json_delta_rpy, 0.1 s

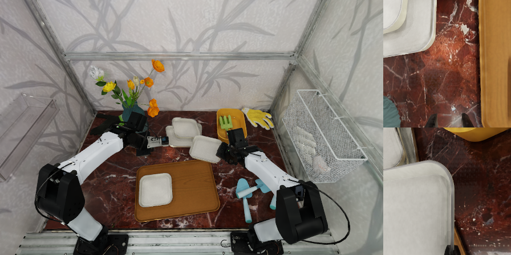R 351 -194 114, 53 25 -81, -29 -85 -45, 3. L 364 127 147, 35 -32 -88, -94 -9 -34, 22. Camera -123 -43 864, 65 -1 -76, -1 -100 0

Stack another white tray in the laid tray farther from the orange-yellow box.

{"right": {"position": {"x": -7.8, "y": 3.3, "z": -1.1}, "rotation": {"roll": -0.2, "pitch": -0.9, "yaw": 1.8}, "grip": 0.00}, "left": {"position": {"x": 5.6, "y": -8.8, "z": -0.9}, "rotation": {"roll": -0.1, "pitch": 0.3, "yaw": 0.1}}}
